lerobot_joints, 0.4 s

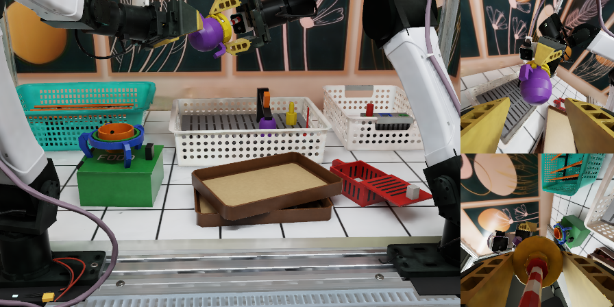R joints 23 128 128 -55 -72 40, 405 31 278, -19 95 -26, -2 -27 -96, 61. L joints -15 75 52 7 40 -11, 353 97 283, 55 -81 -20, -74 -58 34, 75. Camera -572 51 403, 93 -4 -37, -4 -100 0
{"right_j1.pos": 23.1, "right_j2.pos": 128.4, "right_j3.pos": 127.9, "right_j4.pos": -55.4, "right_j5.pos": -71.9, "right_j6.pos": 39.7, "right_grip.pos": 66, "left_j1.pos": -15.1, "left_j2.pos": 74.5, "left_j3.pos": 52.4, "left_j4.pos": 7.4, "left_j5.pos": 40.0, "left_j6.pos": -10.7, "left_grip.pos": 81}

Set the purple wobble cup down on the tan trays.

{"right_j1.pos": 23.1, "right_j2.pos": 128.4, "right_j3.pos": 127.9, "right_j4.pos": -55.4, "right_j5.pos": -71.9, "right_j6.pos": 39.7, "right_grip.pos": 53, "left_j1.pos": -18.1, "left_j2.pos": 79.1, "left_j3.pos": 54.1, "left_j4.pos": 11.2, "left_j5.pos": 37.2, "left_j6.pos": -12.5, "left_grip.pos": 82}
